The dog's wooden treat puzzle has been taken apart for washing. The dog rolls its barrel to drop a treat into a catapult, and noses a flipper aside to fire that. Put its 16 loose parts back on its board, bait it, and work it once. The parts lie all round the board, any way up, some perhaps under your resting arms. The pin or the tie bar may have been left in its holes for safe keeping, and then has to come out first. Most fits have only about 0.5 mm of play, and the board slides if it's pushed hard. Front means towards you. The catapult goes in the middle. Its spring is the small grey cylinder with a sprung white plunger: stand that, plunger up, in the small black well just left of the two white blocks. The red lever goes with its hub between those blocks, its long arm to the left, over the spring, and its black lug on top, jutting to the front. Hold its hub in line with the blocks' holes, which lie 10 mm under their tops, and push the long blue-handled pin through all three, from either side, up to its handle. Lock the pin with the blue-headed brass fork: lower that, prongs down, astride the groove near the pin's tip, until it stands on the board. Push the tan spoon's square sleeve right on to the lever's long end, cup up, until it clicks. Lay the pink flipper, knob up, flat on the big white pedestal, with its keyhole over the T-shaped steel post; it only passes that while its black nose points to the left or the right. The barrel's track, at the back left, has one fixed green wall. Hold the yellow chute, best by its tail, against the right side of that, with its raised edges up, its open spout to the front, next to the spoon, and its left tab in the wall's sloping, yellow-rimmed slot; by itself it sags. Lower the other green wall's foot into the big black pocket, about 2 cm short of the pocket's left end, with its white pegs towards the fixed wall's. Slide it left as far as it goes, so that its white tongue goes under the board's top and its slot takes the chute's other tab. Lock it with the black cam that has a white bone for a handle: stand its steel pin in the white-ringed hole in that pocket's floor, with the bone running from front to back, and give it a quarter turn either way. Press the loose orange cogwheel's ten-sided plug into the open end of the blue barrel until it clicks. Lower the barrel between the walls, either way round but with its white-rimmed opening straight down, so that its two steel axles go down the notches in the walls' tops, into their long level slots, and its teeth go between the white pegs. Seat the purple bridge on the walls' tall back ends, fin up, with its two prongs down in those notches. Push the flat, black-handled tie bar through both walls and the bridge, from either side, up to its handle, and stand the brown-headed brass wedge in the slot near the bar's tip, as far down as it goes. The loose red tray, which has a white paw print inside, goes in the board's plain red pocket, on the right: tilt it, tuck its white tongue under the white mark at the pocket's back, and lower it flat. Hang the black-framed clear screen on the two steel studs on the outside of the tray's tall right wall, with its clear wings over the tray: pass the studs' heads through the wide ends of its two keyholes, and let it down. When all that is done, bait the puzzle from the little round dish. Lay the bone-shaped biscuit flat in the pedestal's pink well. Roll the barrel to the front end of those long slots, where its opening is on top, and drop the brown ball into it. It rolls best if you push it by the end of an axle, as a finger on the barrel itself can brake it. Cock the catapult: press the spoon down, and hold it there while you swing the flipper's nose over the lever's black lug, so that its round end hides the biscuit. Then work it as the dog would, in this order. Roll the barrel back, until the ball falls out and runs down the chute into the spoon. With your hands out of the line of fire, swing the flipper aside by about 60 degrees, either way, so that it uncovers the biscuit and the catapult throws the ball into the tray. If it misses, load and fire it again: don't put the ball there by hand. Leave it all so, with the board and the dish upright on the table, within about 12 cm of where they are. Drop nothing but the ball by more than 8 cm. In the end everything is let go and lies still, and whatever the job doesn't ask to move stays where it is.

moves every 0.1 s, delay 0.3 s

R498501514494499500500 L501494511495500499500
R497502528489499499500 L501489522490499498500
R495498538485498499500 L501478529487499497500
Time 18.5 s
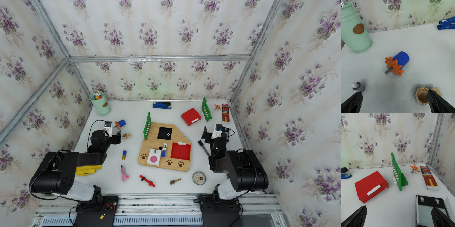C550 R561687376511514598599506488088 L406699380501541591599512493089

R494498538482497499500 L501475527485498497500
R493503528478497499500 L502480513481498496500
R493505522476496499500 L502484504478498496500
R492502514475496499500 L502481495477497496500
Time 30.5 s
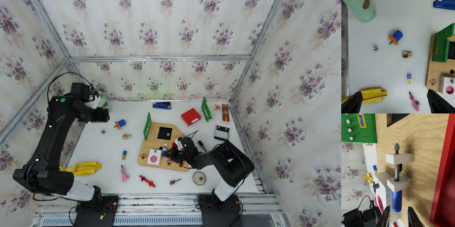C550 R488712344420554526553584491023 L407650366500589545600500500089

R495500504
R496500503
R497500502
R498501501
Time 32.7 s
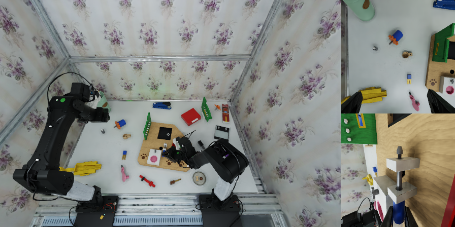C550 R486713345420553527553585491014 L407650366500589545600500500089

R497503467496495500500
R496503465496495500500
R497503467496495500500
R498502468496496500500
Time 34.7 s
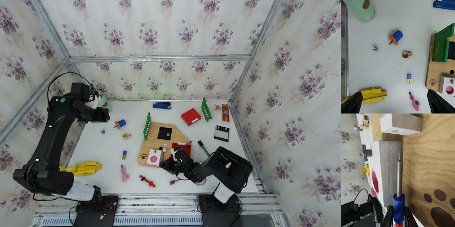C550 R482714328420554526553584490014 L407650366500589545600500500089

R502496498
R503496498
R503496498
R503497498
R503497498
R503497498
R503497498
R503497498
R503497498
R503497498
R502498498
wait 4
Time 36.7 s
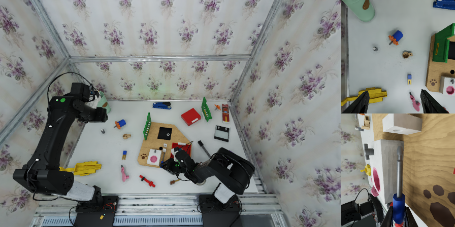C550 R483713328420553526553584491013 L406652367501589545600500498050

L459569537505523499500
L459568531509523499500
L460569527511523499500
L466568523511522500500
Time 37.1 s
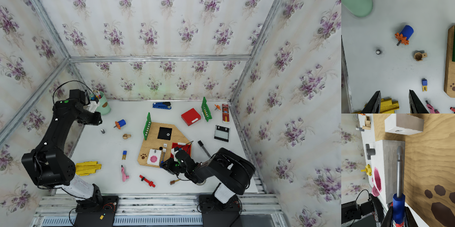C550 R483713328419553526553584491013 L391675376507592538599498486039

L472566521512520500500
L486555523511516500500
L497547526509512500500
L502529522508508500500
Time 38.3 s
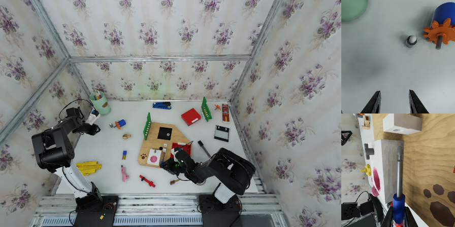C550 R483713328420554526553584491013 L376707387516587547593502463039

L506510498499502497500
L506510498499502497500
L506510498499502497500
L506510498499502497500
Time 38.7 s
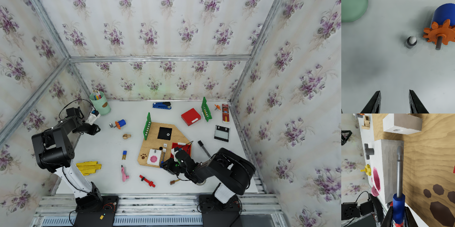C550 R483713328420554526553584491013 L376707388516587547593503463039

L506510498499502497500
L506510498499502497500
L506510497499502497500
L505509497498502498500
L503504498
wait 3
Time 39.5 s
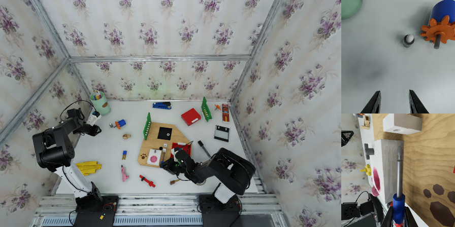C550 R483713328420554526553584491013 L377709387519587546593500462039

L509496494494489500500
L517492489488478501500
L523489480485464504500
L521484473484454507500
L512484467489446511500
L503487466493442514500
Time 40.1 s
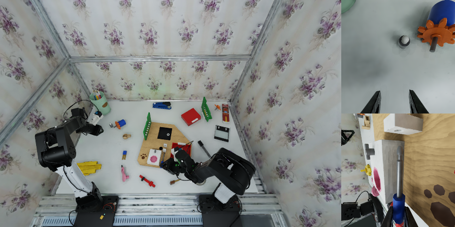C550 R483713328420554526553584491013 L384709386514590540596498472039

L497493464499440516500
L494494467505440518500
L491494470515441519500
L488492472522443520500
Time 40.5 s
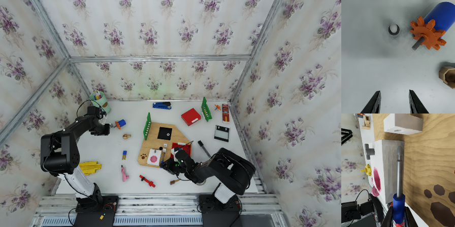C550 R483713328420554526553584491013 L393707378490594532599506515039

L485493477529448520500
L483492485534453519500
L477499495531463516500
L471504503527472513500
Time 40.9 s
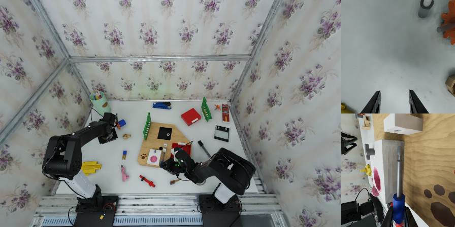C550 R483713328420554526553584491013 L397711368461588528579517558039

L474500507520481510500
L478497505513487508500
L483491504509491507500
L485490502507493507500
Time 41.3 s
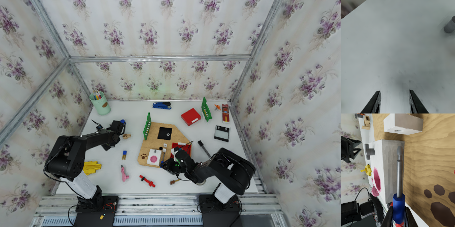C550 R483713328420554526553584491013 L394715366445577533560509580039

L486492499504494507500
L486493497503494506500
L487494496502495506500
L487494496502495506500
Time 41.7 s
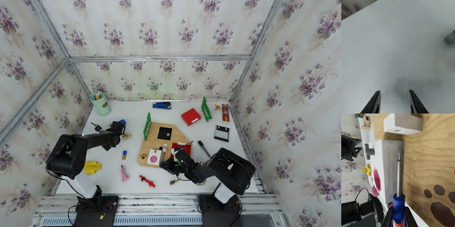C550 R483713328420554526553584491013 L393714368443574536557504582039

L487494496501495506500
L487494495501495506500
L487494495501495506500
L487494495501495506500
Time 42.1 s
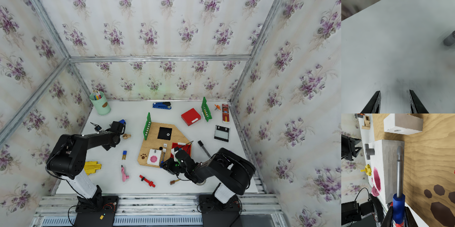C550 R483713328420553526553584491013 L393714368443574536557503582039

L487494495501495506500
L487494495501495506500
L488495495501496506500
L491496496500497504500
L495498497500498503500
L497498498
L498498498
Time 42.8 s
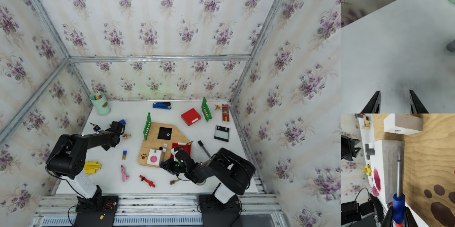C550 R483713328420553526553584491013 L391713367439571535554504584039

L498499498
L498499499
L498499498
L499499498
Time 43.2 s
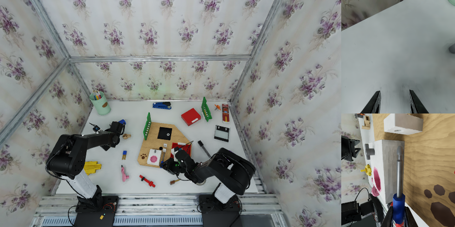C550 R483713328420553526553584491013 L390713367438571535553504585039

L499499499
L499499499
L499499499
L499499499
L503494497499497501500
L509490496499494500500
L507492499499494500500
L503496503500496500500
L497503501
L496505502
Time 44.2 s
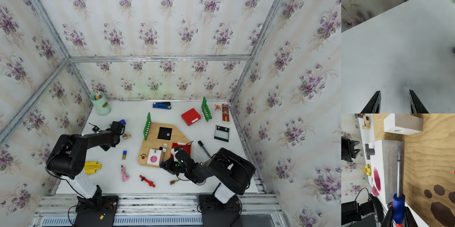C550 R483713328420553526553584491013 L391711367437571532549504587039

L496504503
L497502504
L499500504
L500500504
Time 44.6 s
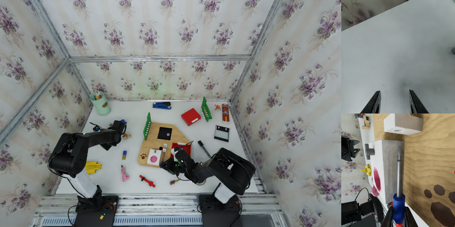C550 R483713328420553526553584491013 L391713366436571530547506588039

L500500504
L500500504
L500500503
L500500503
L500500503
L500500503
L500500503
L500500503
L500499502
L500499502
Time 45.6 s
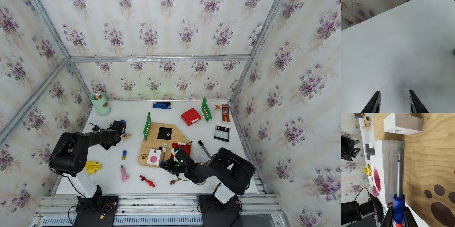C550 R483713328420553526553584491013 L390713367436571530547505588039

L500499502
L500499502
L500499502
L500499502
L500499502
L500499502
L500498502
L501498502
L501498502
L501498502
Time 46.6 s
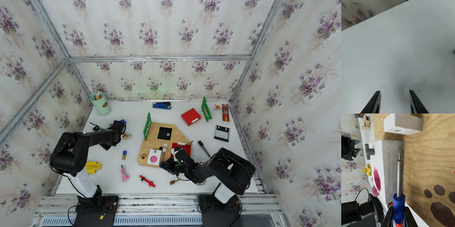C550 R483713328420553526553584491013 L390713367436571530548506588039

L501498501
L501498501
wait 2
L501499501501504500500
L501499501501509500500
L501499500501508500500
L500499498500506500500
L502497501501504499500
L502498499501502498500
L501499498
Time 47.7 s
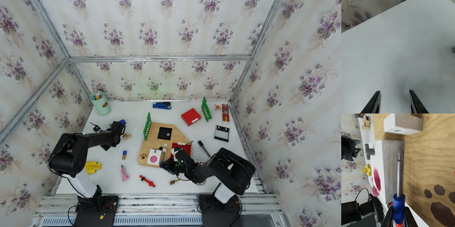C550 R483713328420553526553584491013 L390713367437570533552507585039

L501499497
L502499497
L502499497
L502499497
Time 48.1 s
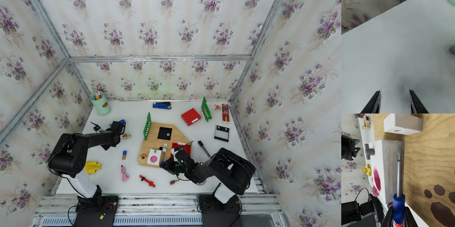C550 R483713328420553526553584491013 L390713368437570534553507584039

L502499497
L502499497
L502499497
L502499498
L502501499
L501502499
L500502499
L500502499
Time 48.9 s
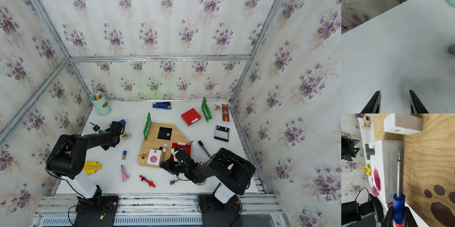C550 R483713328420553526553584491013 L390712367438570535554505584039

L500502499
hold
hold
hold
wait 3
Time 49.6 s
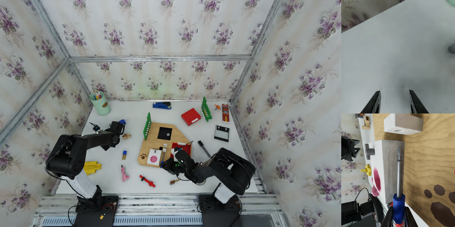C550 R483713328420553526553584491013 L390713367438570535554505584039

L501499509492509497500
L502498517484518494500
L503495527478528491500
L506494533474536490500
L508499530473543489500
L509505526472548488500
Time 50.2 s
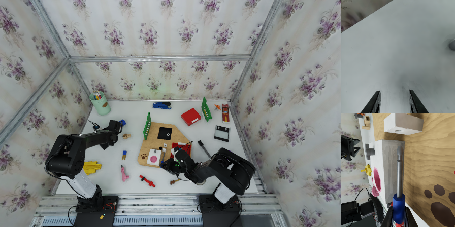C550 R483713328420553526553584491013 L389711371445576535563510577039

L510504522476551487500
L511502523481553487500
L511499522487554487500
L511498522492553487500
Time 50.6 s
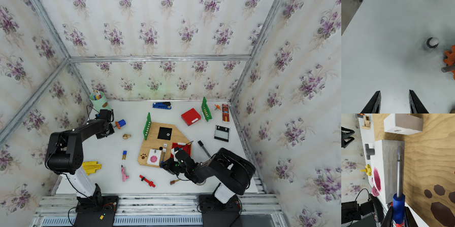C550 R483713328420553526553584491013 L388708382468588534588515545039

L510496523498553488500
L509495524502553488500
L507495525507552489500
L506496526511550489500
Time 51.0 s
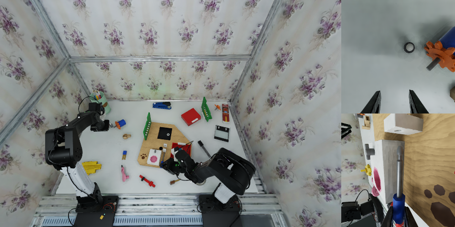C550 R483713328420553526553584491013 L386706389493593535600508499039

L510508523511541491500
L515518522510532492500
L518517516507521494500
L515509514506513495500
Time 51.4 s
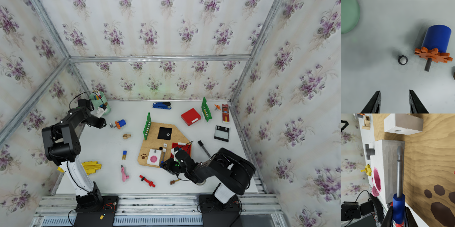C550 R483713328420553526553584491013 L383704397517590540590502457039

L511499513506508497500
L509497512505505497500
L508498510503504497500
L508498509503503497500
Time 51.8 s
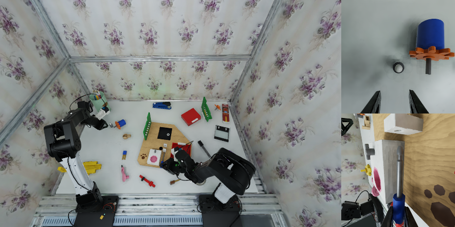C550 R483713328420553526553584491013 L385709398525589539583501444039

L508499509502503497500
L508499509502502496500
L508499509502502496500
L508499509502502496500
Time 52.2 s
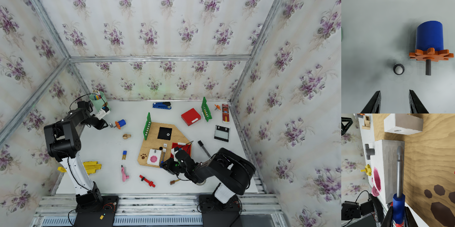C550 R483713328420553526553584491013 L385709399526588539582501443039

L508499509502502497500
L507499509502502497500
L506500507502502497500
L506501506501502497500
L506501506501502497500
L506501505
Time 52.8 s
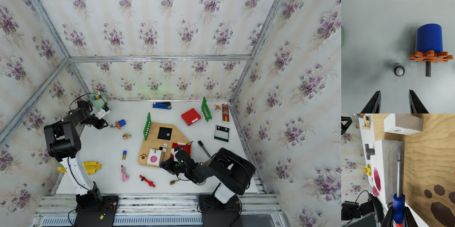C550 R483713328420553526553584491013 L386709399527588540582501443039

L505501505
L505502505
L505502505
L505502504
